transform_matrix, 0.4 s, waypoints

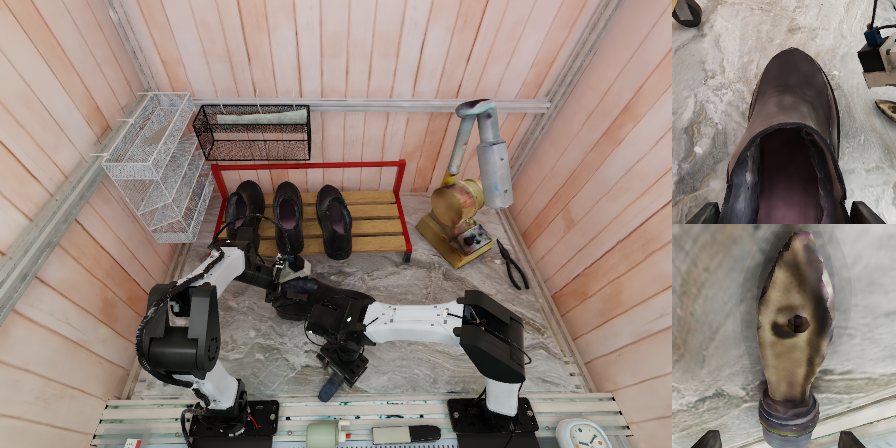R 87 64 34, -24 20 -95, -66 -76 1, 60. L 277 152 123, -1 -83 -56, -100 0 2, 67. Camera -120 78 871, 64 -2 -77, -1 -100 1
right matrix: 0.717 -0.655 -0.238 0.087 -0.626 -0.755 0.195 0.064 -0.307 0.009 -0.952 0.034; gripper: 0.060
left matrix: 0.021 -1.000 -0.008 0.277 -0.562 -0.005 -0.827 0.152 0.827 0.022 -0.562 0.123; gripper: 0.067

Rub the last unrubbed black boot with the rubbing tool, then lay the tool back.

right matrix: 0.721 -0.652 -0.233 0.086 -0.619 -0.758 0.206 0.064 -0.311 -0.005 -0.950 0.012
left matrix: 0.027 -1.000 -0.011 0.276 -0.579 -0.006 -0.815 0.158 0.815 0.028 -0.579 0.104; gripper: 0.026
